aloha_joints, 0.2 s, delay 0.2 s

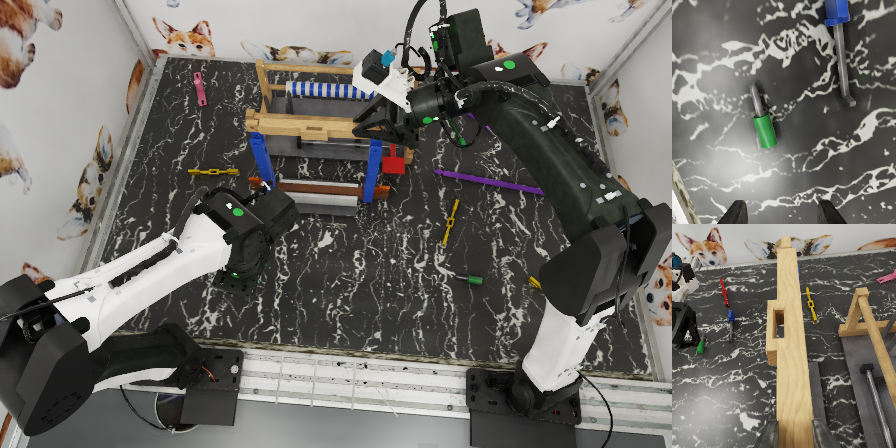R joints 30 115 114 -54 -50 -45, 374 24 268, -2 85 -52, 100 -1 -4, 18. L joints -38 76 48 -67 -8 -114, 161 216 80, 1 17 -99, 98 -22 -3, 39. Camera -33 35 801, 40 3 -92, 8 -100 1
[-0.664, 1.322, 0.840, -1.163, -0.136, -1.984, 0.43, 0.522, 2.001, 1.981, -0.940, -0.879, -0.792, 0.20]

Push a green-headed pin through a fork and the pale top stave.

[-0.663, 1.299, 0.764, -1.131, -0.141, -2.022, 0.43, 0.513, 1.992, 1.965, -0.896, -0.906, -0.811, 0.00]
